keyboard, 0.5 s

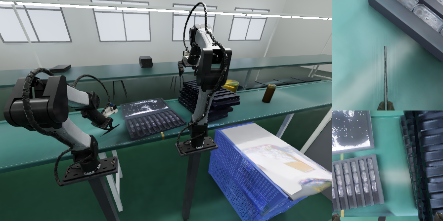R 129 201 789, -14 89 44, 96 2 27, 93. L -312 458 599, 24 88 42, 90 -4 -44, 4. Camera 509, 0 50 87, 100 0 0

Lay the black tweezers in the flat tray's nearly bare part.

L> d1 f1 w2 x4
